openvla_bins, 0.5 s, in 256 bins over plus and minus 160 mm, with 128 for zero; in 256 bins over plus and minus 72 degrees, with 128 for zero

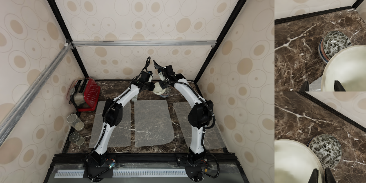R 217 -61 932, -1 4 100, 88 -47 3, 8. L 123 -42 952, 53 1 85, 83 17 -53, 36. Camera 881, 0 -63 -77

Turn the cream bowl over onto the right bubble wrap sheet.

128 128 128 128 128 128 0 128 128 128 128 128 128 96
